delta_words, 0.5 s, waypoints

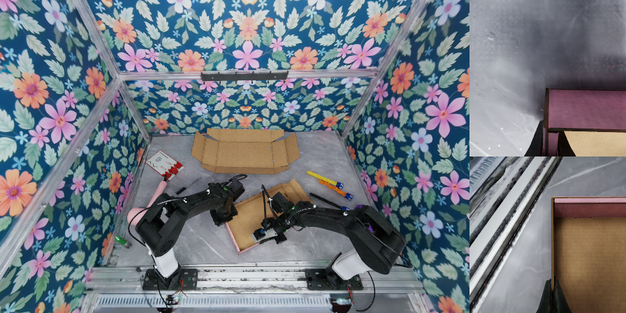R 96 876 237, -60 74 -30, -45 0 90, 3. L -59 890 330, 0 100 0, 90 0 44, 11. Camera 910, -1 79 61, 100 2 0

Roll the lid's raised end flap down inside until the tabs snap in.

R right 6 down 5 near 1 tipaway 1 ccw 1 tipright 2 open 15 L near 1 cw 1 close 11
